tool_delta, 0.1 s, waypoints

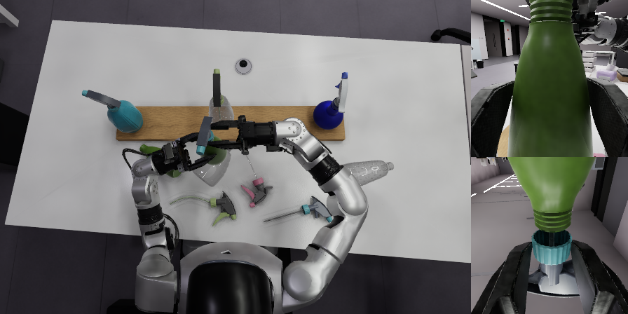R -63 575 163, -100 -6 -6, 6 -2 -100, 28. L -75 646 160, 92 -23 31, 32 -2 -95, 50. Camera 859, -2 98 20, 100 2 0

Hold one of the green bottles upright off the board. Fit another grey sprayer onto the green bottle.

R502501501500500500472 L500500500500500500460
